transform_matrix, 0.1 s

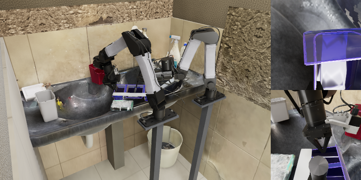R 250 156 128, 56 81 -17, 82 -57 -1, 8. L 352 267 39, 7 -26 -96, -62 -77 16, 2. Camera -682 735 663, 75 -45 -49, -51 -86 0
right matrix: 0.109 0.818 0.565 0.250 0.130 -0.575 0.808 0.156 0.986 -0.015 -0.169 0.128; gripper: 0.008
left matrix: 0.778 -0.624 0.072 0.352 -0.590 -0.766 -0.256 0.267 0.215 0.157 -0.964 0.039; gripper: 0.002

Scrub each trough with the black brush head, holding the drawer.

right matrix: 0.105 0.850 0.517 0.225 0.155 -0.527 0.835 0.172 0.982 -0.007 -0.187 0.116; gripper: 0.000
left matrix: 0.779 -0.623 0.072 0.351 -0.590 -0.766 -0.256 0.267 0.214 0.157 -0.964 0.039; gripper: 0.000
